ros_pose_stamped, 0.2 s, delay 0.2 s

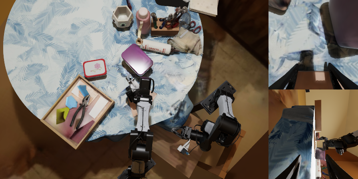R 33 12 14, 82 56 -9, 10 1 100, 60. L 346 30 30, 49 -4 -87, -13 -99 -3, 73. Camera 148 192 1387, 14 -12 -98, -65 -76 -1
right_pose: {position: {x: 0.0329, y: 0.0123, z: 0.0136}, orientation: {x: 0.359, y: 0.644, z: 0.603, w: 0.304}}
right_gripper: {position: 0.0595}
left_pose: {position: {x: 0.3458, y: 0.0302, z: 0.0300}, orientation: {x: 0.965, y: -0.069, z: 0.252, w: 0.002}}
left_gripper: {position: 0.0733}

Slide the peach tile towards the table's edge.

right_pose: {position: {x: 0.0327, y: 0.0124, z: 0.0138}, orientation: {x: 0.359, y: 0.645, z: 0.603, w: 0.304}}
right_gripper: {position: 0.0593}
left_pose: {position: {x: 0.3461, y: 0.0299, z: 0.0053}, orientation: {x: 0.963, y: -0.070, z: 0.259, w: 0.013}}
left_gripper: {position: 0.0725}
